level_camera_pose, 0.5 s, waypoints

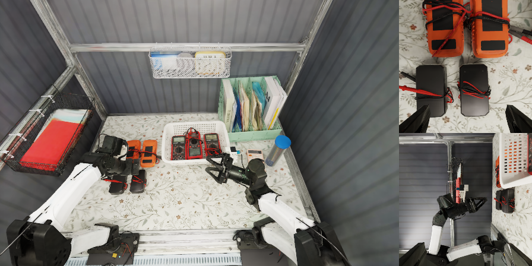R 38 646 359, -93 0 37, -1 100 -2, 86. L -331 733 384, -1 93 38, 100 -1 5, 85. Camera 873, 0 78 63, 100 0 0
R509662340407500537499600498086 L417683346499593538600499505085

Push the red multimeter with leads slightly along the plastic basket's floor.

L413672345499586551600499503087
